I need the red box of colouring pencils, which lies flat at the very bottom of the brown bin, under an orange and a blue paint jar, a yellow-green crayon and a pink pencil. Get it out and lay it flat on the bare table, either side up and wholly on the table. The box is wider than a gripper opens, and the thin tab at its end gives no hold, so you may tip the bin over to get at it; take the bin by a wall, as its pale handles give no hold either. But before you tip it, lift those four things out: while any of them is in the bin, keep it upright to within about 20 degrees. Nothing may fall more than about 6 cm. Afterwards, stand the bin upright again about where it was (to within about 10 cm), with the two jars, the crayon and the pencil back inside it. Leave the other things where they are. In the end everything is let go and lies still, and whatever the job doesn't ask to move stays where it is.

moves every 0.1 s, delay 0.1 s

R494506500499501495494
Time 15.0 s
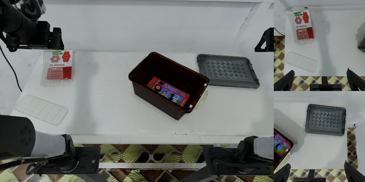C554 R608585354501587549600498500092 L431584353500588547600501498092

R488513500498501491494
R468522508496496488486
R454525513496491488488
R443529516495486488483
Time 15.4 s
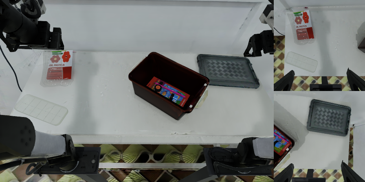C554 R596593356504590544599490512076 L431584353500588547600501498092

R440535517492484487488
R438535516492481487483
R437532517493479487488
R437531516493478488483
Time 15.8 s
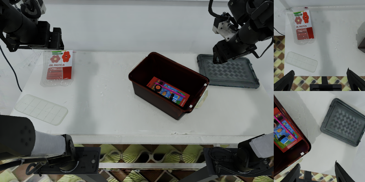C554 R570608361506595532589480542050 L431584353500588547600501498092

R435529517493476489488
R437529516493474490485
R440532513492473490490
R448538512492475491500
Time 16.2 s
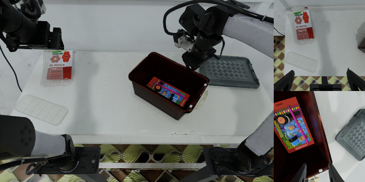C554 R549623364510597521571478567033 L431584353500588547600501498092

R455542511494476493500
R469541511496481496500
R478539510498485498500
R488530506498489498500
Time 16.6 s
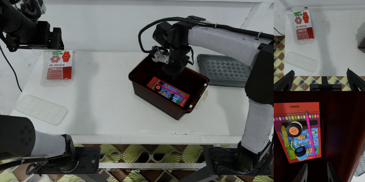C554 R539636368511598518558479579033 L431584353500588547600501498092

R495526499497492497500
R497518498497494498500
R497512499498496499500
R497508499
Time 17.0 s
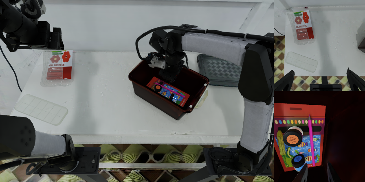C554 R539642368512598517553479582033 L431584353500588547600501498092

R497506499
R497505499
R497505499
R497505499
R497504499
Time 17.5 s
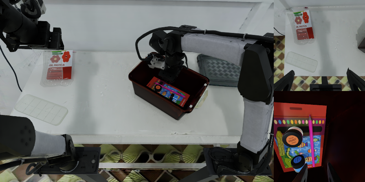C554 R539642368513598517552479583033 L431584353500588547600501498092

R497504499
R498502499
hold
hold
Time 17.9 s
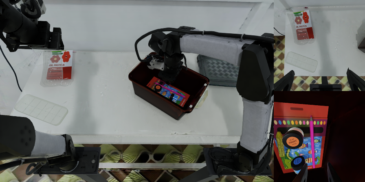C554 R539643368513598516551480583033 L431584353500588547600501498092

hold
R501505498501500501500
R502511495503500502500
R504524493501500501500
R504528494499500500500
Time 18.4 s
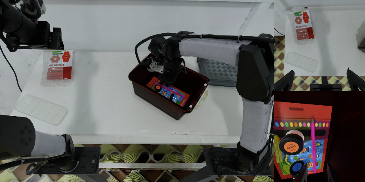C554 R539652366512598516551480584033 L431584353500588547600501498092

R502520498
R502516499
R502513499
R502510499
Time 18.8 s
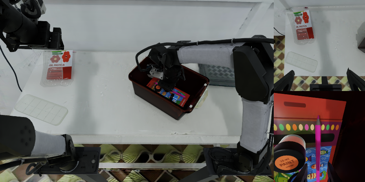C554 R539657366512598516551480584033 L431584353500588547600501498092

R502506500
R501503500
hold
hold
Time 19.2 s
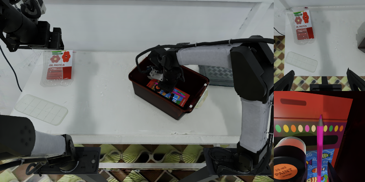C554 R539658366512598516551480584033 L431584353500588547600501498092

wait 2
R501502500
R501504500
R501503500
R501503500
R501503500
R501503500
R501502500500501499468
R502502500500501499468
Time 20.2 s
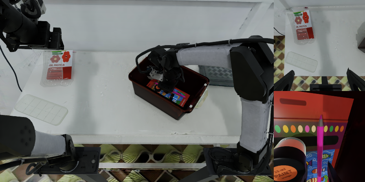C554 R539658365511598516551481584010 L431584353500588547600501498092

R503502501501501499490
R503501502501501499493
R503500501501500499493
R502500501501500499493
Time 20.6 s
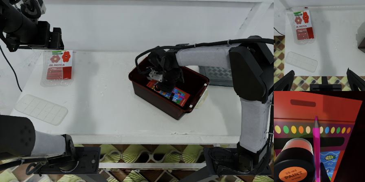C554 R539659365511598516550481584008 L431584353500588547600501498092

R502500501
R502499501
R502499501
R502499501
R502499501
R502499501
R502500501
R502499501
R495471509505501503493
R487443518510501508493
R487421518511501508493
R485405516510500510493
R488402510507501509493
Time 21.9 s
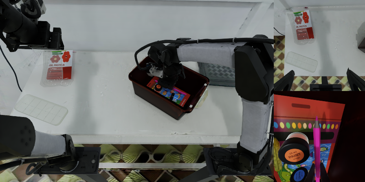C554 R539646367513598518550478584008 L431584353500588547600501498092

R492408504504502508493
R509411493502505509493
R524412486502507510493
R545431483501510511493
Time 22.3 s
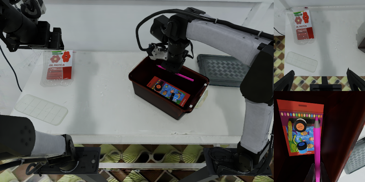C554 R545620364515598514554480582008 L431584353500588547600501498092

R555446485503512513493
R565466484502513513493
R568482481499512511493
R567490481498511510493
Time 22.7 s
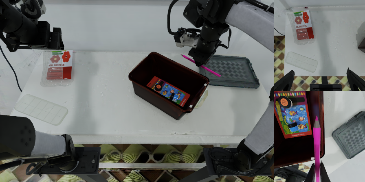C554 R568611360512598514568482571008 L431584353500588547600501498092

R565491483500511511493
R565491483500510510493
R565491482500510510493
R563498481499510509493
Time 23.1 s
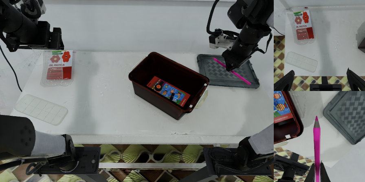C554 R594612355510599508582487556008 L431584353500588547600501498092

R562504478498510508493
R555525482496511509493
R548543488496511509493
R534557492497510509493
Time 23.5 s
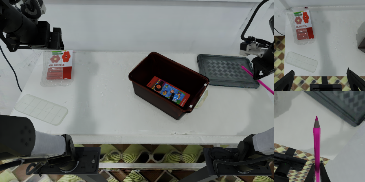C554 R618621349507600499592494540008 L431584353500588547600501498092

R524565495498509508493
R517564497500508507493
R515560499502508506493
R510549501502505506493
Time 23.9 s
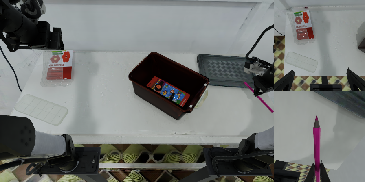C554 R630648346505600496596497528008 L431584353500588547600501498092

R505540501502503506493
R500526503503501505493
R497518504503500505493
R496510505504500505493
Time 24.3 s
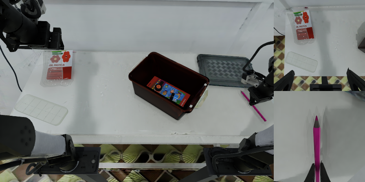C554 R631659345504600495597498525008 L431584353500588547600501498092

R496506506504500505493
R496501506504500505493
R495498507504499504493
R495497507504499504525
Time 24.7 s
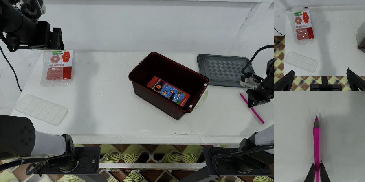C554 R631661345503600495597498525011 L431584353500588547600501498092

R495497507504499504525
R496496508504499504517
R496496508504499504500
R497496507504500503500
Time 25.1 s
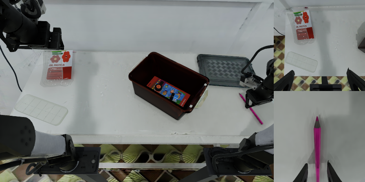C554 R631661345502600495597500526031 L431584353500588547600501498092

R498496506503500502500
R500496505
R501496505
R502496504
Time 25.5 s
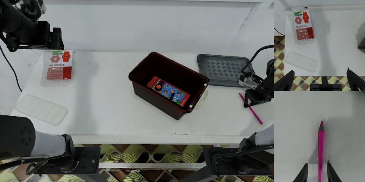C554 R630661346499600497597502526031 L431584353500588547600501498092

R503496504
R503497503
R502498502
hold
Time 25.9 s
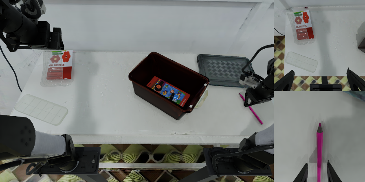C554 R630660346499600498597501526031 L431584353500588547600501498092

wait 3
R502479509505500498500
R503458517510501495500
R488445516510499497500
R470444510507497499500
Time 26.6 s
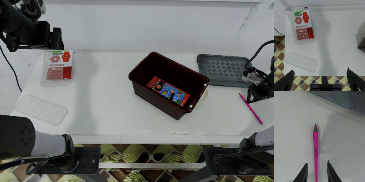C554 R630648350503600505596496526031 L431584353500588547600501498092

R450450505503492502506
R441453504502489503506
R437453505503487504508
R437452504504487504505
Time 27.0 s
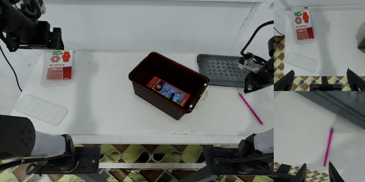C554 R614633351500600505592497539039 L431584353500588547600501498092

R436454502503486504507
R435457500503485504505
R431469500500484504508
R429479500498484504506
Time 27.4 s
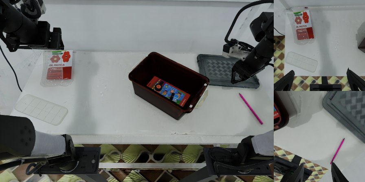C554 R589617352495600508580499561050 L431584353500588547600501498092

R426492499497484503507
R426503498496484502505
R429521493495484500500
R433533492495484500500
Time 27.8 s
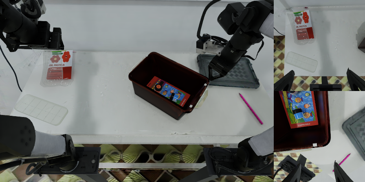C554 R564617352492599507563500577055 L431584353500588547600501498092

R441548495497486500500
R449560494497488499500
R463561492496491498500
R473556492496493498500
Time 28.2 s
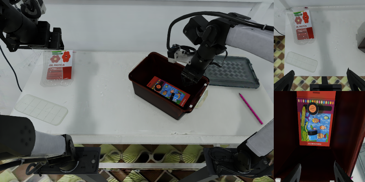C554 R548629354488599509552499586055 L431584353500588547600501498092

R485543491496496498500
R491536489495497497500
R496527488495498497500
R498524489495499497500
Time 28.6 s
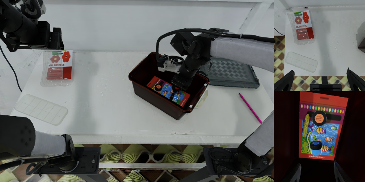C554 R543638355487599509548498588055 L431584353500588547600501498092

R500519489495499497500
R500518489495499497500
R500516489495499497500
R500516489495499497500
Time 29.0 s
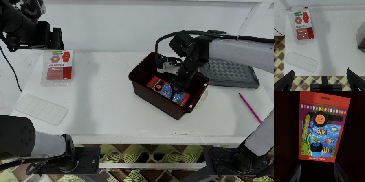C554 R543639355487599509548498588055 L431584353500588547600501498092

R500516489496499497500
R500516489496499497500
R501513491496500498500
R501507496
R500503498
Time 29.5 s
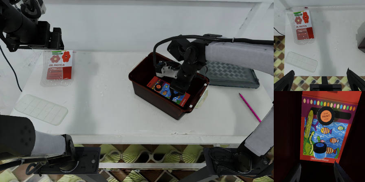C554 R543642352489599505547500588055 L431584353500588547600501498092

hold
hold
hold
hold
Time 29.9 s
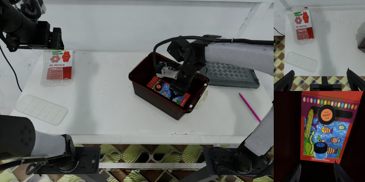C554 R543643352489599505548501588055 L431584353500588547600501498092

hold
R502514501
R503529502499501499500
R505534501499501498500
R504531501
R504521501
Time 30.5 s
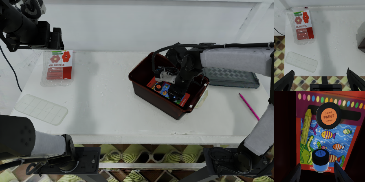C554 R543653352489599505548501588055 L431584353500588547600501498092

R503514502
R504508501
R504504502
R503501502500500500463
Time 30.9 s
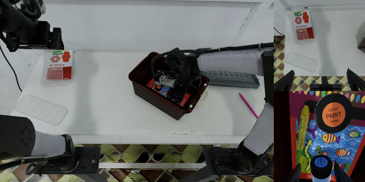C554 R543656352489599505548501588046 L431584353500588547600501498092

R503501502500500500463
R503501501500500500482
R503501502500500499484
R502500502500500499484
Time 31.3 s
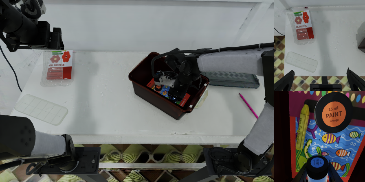C554 R543656352489599505548501588035 L431584353500588547600501498092

R502500502500500500484
R502500502
R502499502
R501499501
R501499501
hold
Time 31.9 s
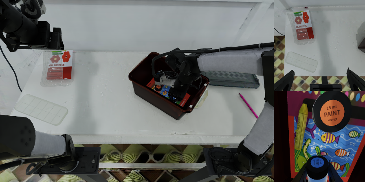C554 R543656352489599505548501588035 L431584353500588547600501498092

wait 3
R495475508505501503490
R491450516510501506490
R496429517510503506490
R502416517511506507490
R514414511509510505490
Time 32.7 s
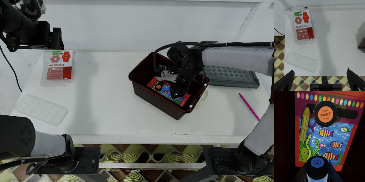C554 R545639354488599507550500587035 L431584353500588547600501498092

R523418504506512503490
R537428502505515502490
R548436502505517502490
R562457501504518501490
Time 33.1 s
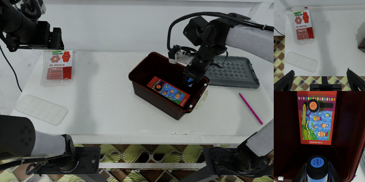C554 R557621352490599506561501579035 L431584353500588547600501498092

R569474501503518501490
R572492499502517500490
R573507495500516499490
R566524493499515499490
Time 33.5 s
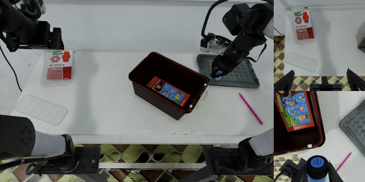C554 R586619352493599508581501558035 L431584353500588547600501498092

R560534496501515500490
R549550497500514501490
R541562498498513501490
R533563498499510501490
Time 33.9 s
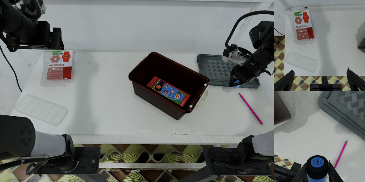C554 R603634353495599511590500543035 L431584353500588547600501498092

R530562500499509502490
R522551498500506502490
R515541498500504502490
R506529497
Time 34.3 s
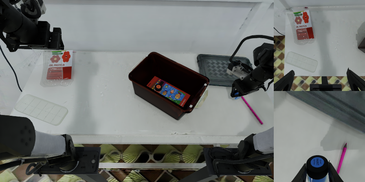C554 R613654353496599511594500533035 L431584353500588547600501498092

R501522498
R498514498
R498510499
R498506500
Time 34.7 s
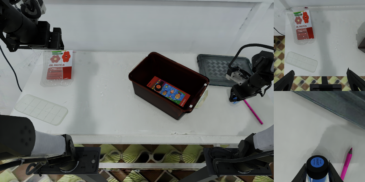C554 R614659353496599511594500533035 L431584353500588547600501498092

R497504500
R497502500500499501531
R497502500500500501531
R497502500501500501520
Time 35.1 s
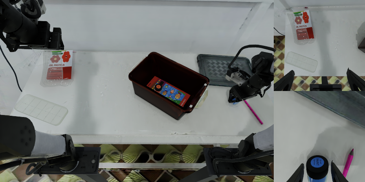C554 R614659353496599511594500534064 L431584353500588547600501498092

R497502500
R497501500
R498500501
hold
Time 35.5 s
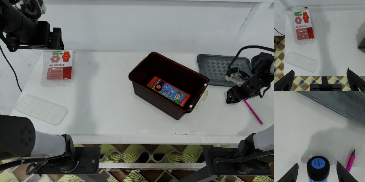C554 R614660352495599511594501534064 L431584353500588547600501498092

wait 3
R502476511506499498500
R505452522511499497500
R504429522512496498500
R503416521513494499500
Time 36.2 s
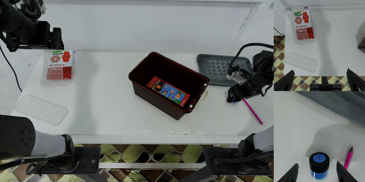C554 R614651354495599514594500534064 L431584353500588547600501498092

R496415510509491500500
R492418503506490501500
R472430503506488502500
R453441506506486503500
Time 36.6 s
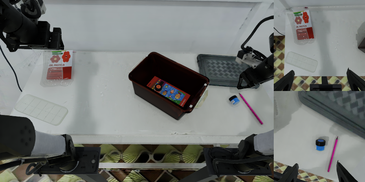C554 R611627354491599514591502541064 L431584353500588547600501498092

R433465509505484504496
R425483511504485505500
R422489514505487505500
R421488520507488505500
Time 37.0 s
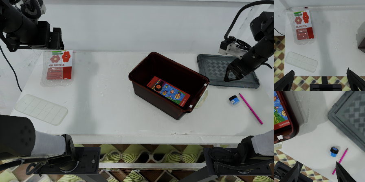C554 R586621356484598513579504561061 L431584353500588547600501498092

R421489520507488505500
R421492517506488505500
R423498512505489504500
R423503510504489504500
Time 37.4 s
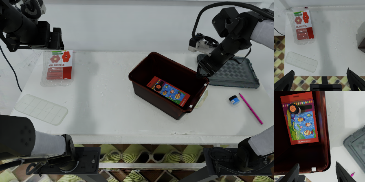C554 R559622361477596516566503575061 L431584353500588547600501498092

R429518507503490503500
R434530507503490502500
R446534507503492502500
R456535506504494501500
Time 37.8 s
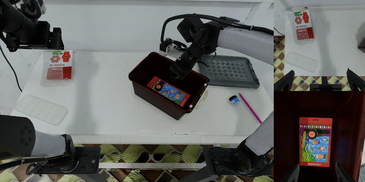C554 R534630364470594517554502584061 L431584353500588547600501498092

R474530503502497500500
R485524500
R494517500
R497511501501500498500
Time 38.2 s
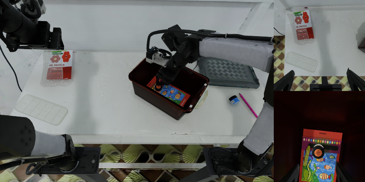C554 R527638365467593517550502586061 L431584353500588547600501498092

R499507501
R501505501
R501504501
R501504501
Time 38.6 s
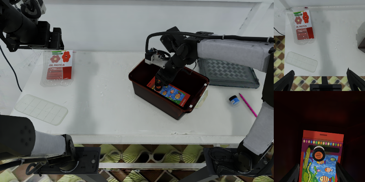C554 R526639365467593517550502586061 L431584353500588547600501498092

R501504501
R501504500
R500502500
hold
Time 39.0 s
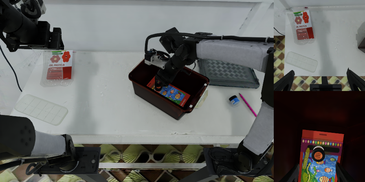C554 R526640365469593518550500586061 L431584353500588547600501498092

hold
hold
hold
R501510500
R502520500
